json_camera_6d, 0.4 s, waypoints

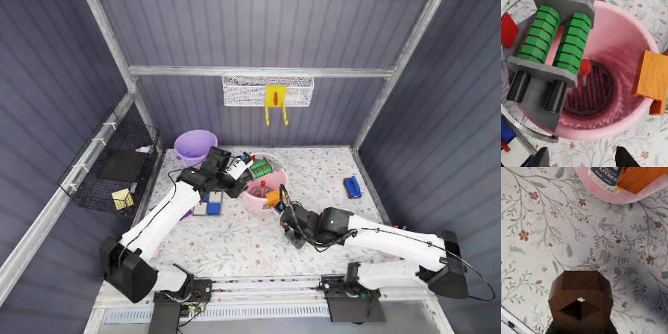R 147 227 738, -21 27 94, 71 -62 34, 27. L -35 60 759, 48 12 87, 69 56 -46, 49. Camera 878, 1 -64 -76
{"right": {"position": [0.147, 0.227, 0.738], "rotation": [-0.675, -0.735, 0.058, 0.706, -0.622, 0.339], "gripper": 0.027}, "left": {"position": [-0.035, 0.060, 0.759], "rotation": [0.544, -0.818, -0.189, 0.686, 0.563, -0.462], "gripper": 0.049}}

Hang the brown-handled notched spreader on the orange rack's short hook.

{"right": {"position": [0.110, 0.196, 0.738], "rotation": [-0.429, -0.903, -0.013, 0.860, -0.413, 0.301], "gripper": 0.000}, "left": {"position": [-0.036, 0.066, 0.764], "rotation": [0.550, -0.819, -0.164, 0.690, 0.556, -0.464], "gripper": 0.050}}
